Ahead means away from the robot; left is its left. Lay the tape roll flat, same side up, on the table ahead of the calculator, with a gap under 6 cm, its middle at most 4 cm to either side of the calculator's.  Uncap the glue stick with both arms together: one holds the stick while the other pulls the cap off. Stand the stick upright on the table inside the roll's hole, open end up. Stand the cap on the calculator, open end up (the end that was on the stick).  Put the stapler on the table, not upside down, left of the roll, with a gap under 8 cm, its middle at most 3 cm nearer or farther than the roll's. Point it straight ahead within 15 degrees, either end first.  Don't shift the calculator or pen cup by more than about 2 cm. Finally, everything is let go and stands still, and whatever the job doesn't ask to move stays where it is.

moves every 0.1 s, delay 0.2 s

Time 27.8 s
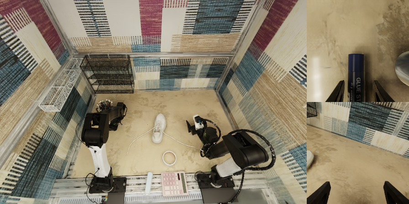C550 R563688367473515595592475530079 L415715365445583505508499600043

L498499500500500502472
L498498501500500502472
L504488500500500501484
L510478499500500501491
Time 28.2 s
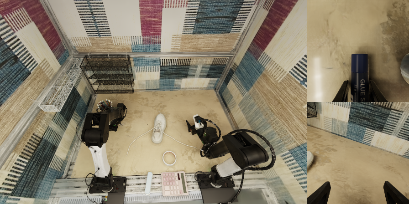C550 R563688367473515595592475530079 L415716364444583504508500600028

L519469496502503499491
L525460496505505497491
R490494498504496496500 L532458491510511492490
R480488496507491493500 L535460485513515488490
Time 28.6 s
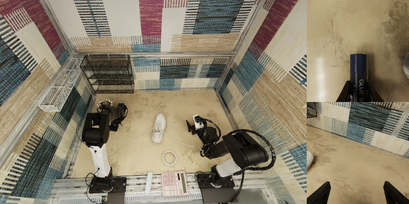C550 R563688367473515595592475530079 L417712363444582504510502599024

R469481493512487489492 L537468479513518484490
R463474491516484486492 L541473485514520482490
R460472489518482485491 L544476489515521481490
R460470488520482484500 L547476491515522480490
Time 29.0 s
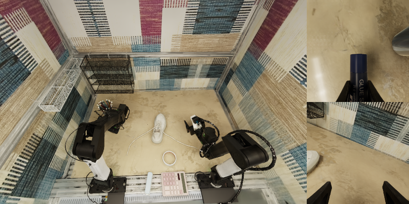C550 R558686366467513594588469535074 L425703356451585518522492597024

R460472486520482484493 L548475490515523480490
R460474484521482484496 L548474490516523480490
R460476482521482484493 L548474489516524480490
R460477481522482485495 L549473489516524480490
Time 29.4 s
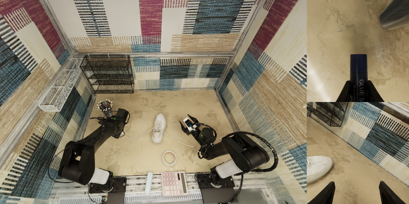C550 R546680362452505588575450544065 L435697350469588536538477589024

R460479479522483485493 L549472489516524480490
R461480478523483485500 L550471489516524480490
R461484477523483485493 L550471488516524479490
R462486476523483485500 L550470487517525479490
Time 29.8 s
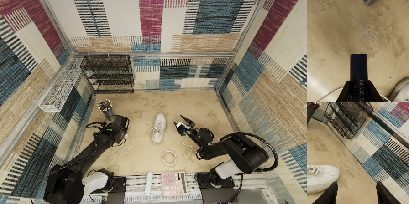C550 R533674356435497576556431545056 L448691343494585553552458574024

R462489474522483486493 L551468486517525479490
R462493473522483486500 L552466486517525479490
R462496472522483486495 L552464486518525478490
R463498471522483486500 L552463485518525478490
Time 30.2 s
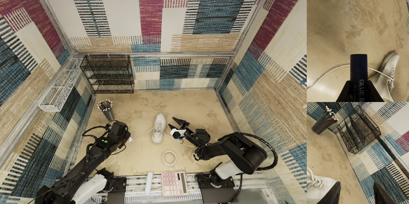C550 R523671350424492564542417538048 L457687337515578560557444559024

R464498470522483487500 L551462484518525478490
R465500470521484487500 L551459485518525478490
R475504478515488490500 L540463491515519482490
R478508480513489490500 L537464491515518483490
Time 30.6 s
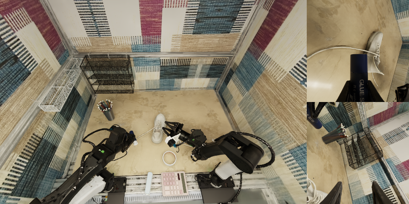C550 R511667341412488546525406523045 L470682331541566563558428538024

R480512482511490490500 L534464491515517483490
R479512481510490490500 L534464490515517483490
R481512483508491491500 L531463491514515484490
R485513486506492492500 L529463493513514485490
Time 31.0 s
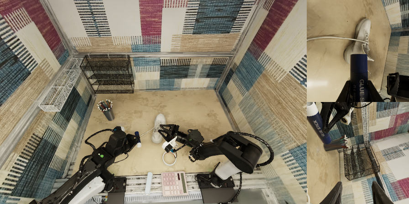C550 R506666337408488537518403513045 L476679328552559562556422528024

R488513488505493493500 L525465494512512486490
R489513490504494494500 L523467494512511486490
R489513490503494494500 L522467493512511487490
R489512490503495494500 L522467493512511487490
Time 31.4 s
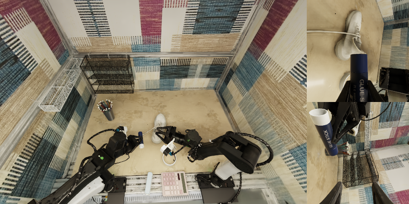C550 R502667333405489529513401506045 L481677326560553560553418520024

R490512490503495494500 L521466493512511487490
R491512492502495495500 L519467494511510487490
R494511494501496496500 L517468495510509488490
R495510496500497496500 L515469496509508489490
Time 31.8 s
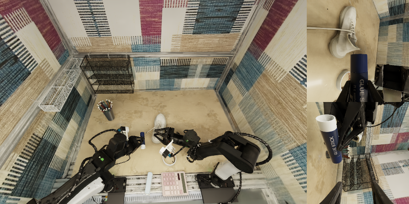C550 R500667331404491526510401502045 L483676325564549558551416515024

R496511496499498497500 L514470497509507490490
R497510497499498497500 L513471497509507490490
R497509497499498497500 L513471497509507490490
R497509497499498497500 L512474498508506491490
